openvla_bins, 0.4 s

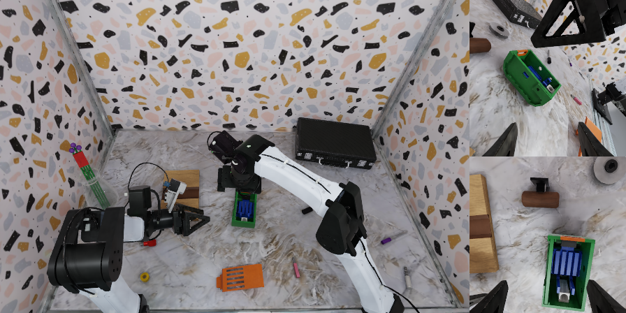R 8 91 865, -8 38 92, 100 6 6, 81. L -97 180 840, 94 -7 34, 35 8 -94, 64. Camera 848, 3 -66 -75

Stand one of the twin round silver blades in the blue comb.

148 101 149 135 109 111 212 128 128 128 128 128 128 168
